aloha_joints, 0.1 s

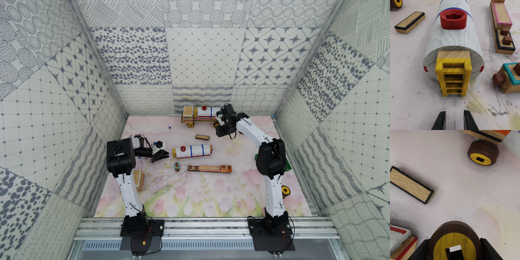R joints 20 127 114 -52 -2 -1, 501 -114 108, 38 18 -91, 37 -93 -3, 51. L joints 12 128 78 -48 63 100, 388 229 29, 10 -90 -42, -99 -12 0, 19. Camera -112 59 894, 63 -1 -78, -1 -100 0
[0.206, 2.225, 1.364, -0.843, 1.106, 1.737, 0.22, 0.348, 2.218, 1.990, -0.913, -0.034, -0.015, 0.58]

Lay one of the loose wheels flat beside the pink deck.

[0.206, 2.225, 1.364, -0.843, 1.106, 1.737, 0.22, 0.413, 2.132, 1.916, -0.877, 0.018, 0.044, 0.12]
